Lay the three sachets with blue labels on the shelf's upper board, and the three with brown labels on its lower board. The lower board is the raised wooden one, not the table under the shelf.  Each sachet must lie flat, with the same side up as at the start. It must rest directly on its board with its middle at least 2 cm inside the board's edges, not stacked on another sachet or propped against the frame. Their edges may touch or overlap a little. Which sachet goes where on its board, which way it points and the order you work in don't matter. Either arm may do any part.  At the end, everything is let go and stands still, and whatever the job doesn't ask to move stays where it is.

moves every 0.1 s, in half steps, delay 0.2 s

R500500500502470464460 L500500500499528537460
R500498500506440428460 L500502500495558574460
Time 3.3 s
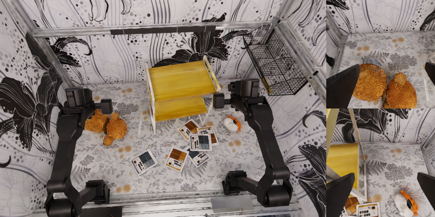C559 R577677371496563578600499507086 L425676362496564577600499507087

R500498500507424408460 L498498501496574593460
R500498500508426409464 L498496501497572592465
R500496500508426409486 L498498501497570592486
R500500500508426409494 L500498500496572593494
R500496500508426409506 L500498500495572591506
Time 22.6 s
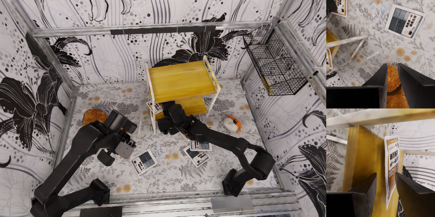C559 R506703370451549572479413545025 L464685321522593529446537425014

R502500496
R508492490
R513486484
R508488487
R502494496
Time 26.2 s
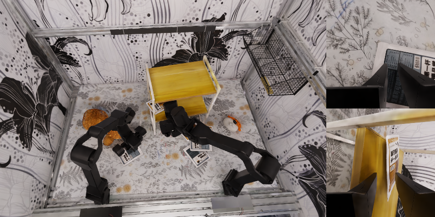C559 R508701366452549572479413545025 L467740331528590467433494426014

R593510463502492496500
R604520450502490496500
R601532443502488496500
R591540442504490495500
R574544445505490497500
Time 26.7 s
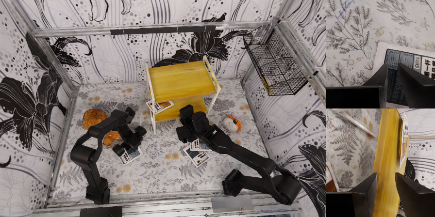C559 R528704358449549570475413543025 L467740331528590467433494426014

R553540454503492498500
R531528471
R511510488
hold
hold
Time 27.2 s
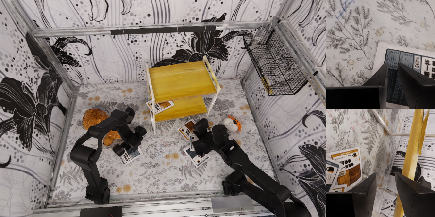C559 R542712348446549568471413539025 L467740331528590467433494426014

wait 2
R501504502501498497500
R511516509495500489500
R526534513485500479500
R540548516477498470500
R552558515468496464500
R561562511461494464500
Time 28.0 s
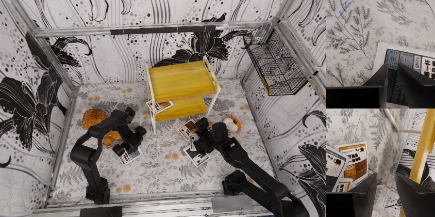C559 R547718349452561563460421546025 L467740331528590467433494426014

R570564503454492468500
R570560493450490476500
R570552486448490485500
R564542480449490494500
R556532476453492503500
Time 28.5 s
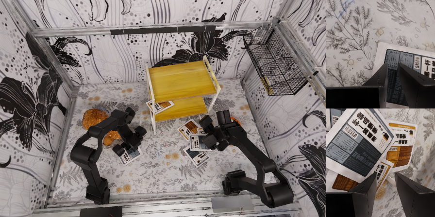C559 R563732349466588534441453566025 L467740331528590467433494426014

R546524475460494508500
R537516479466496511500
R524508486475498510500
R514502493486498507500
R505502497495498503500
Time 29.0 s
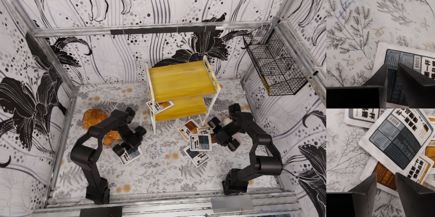C559 R576739342461592497439476575025 L467740331528590467433494426014

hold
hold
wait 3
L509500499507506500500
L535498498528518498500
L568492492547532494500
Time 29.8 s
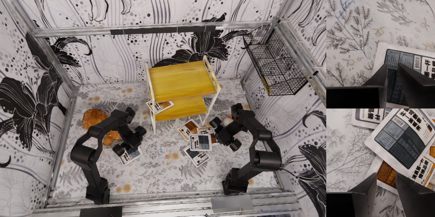C559 R576739342459591495439477576025 L467740330528590467432494427014

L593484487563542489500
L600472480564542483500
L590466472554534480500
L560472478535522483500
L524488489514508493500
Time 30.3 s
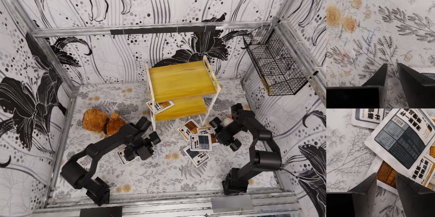C559 R576739342459591495439477576025 L489734326533594503415531458014

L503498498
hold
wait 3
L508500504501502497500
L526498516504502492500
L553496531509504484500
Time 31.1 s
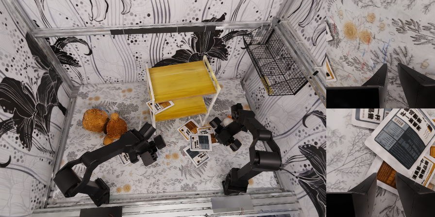C559 R576739342459591495439477576025 L492732325537593507415537463014

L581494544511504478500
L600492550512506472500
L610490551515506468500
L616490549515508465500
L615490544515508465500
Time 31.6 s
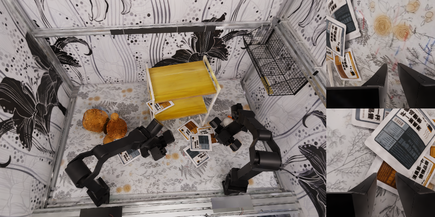C559 R576739342459591495439477576025 L512731335554583514422556471014

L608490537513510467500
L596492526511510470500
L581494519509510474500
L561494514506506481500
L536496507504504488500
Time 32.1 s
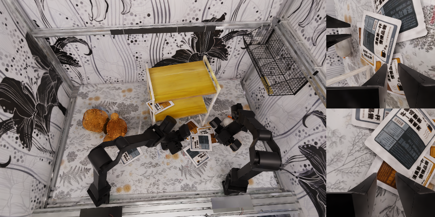C559 R576739342459591495439477576025 L538730344575563517439577483014

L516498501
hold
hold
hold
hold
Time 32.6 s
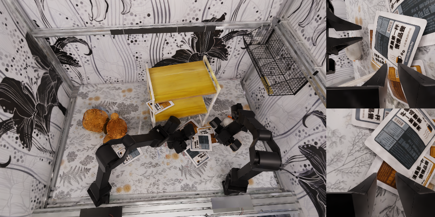C559 R576739342459591495439477576025 L542730344579559517443581486014

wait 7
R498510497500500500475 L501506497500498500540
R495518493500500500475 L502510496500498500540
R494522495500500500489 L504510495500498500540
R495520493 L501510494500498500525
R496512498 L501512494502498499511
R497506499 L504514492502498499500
